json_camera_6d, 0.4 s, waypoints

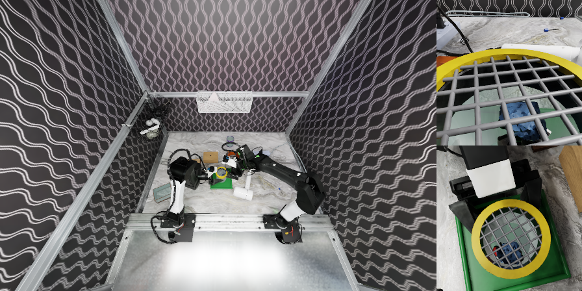R 71 157 823, -61 38 70, 23 -75 62, 93. L 19 213 909, 99 2 15, 8 78 -62, 70. Camera 887, -1 -63 -78
{"right": {"position": [0.071, 0.157, 0.823], "rotation": [-0.760, -0.536, -0.368, 0.232, -0.753, 0.616], "gripper": 0.093}, "left": {"position": [0.019, 0.213, 0.909], "rotation": [0.127, -0.623, -0.772, 0.080, 0.782, -0.618], "gripper": 0.070}}

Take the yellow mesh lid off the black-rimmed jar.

{"right": {"position": [0.032, 0.173, 0.859], "rotation": [-0.753, -0.537, -0.380, 0.224, -0.752, 0.620], "gripper": 0.093}, "left": {"position": [0.019, 0.213, 0.909], "rotation": [0.126, -0.621, -0.773, 0.079, 0.783, -0.616], "gripper": 0.060}}
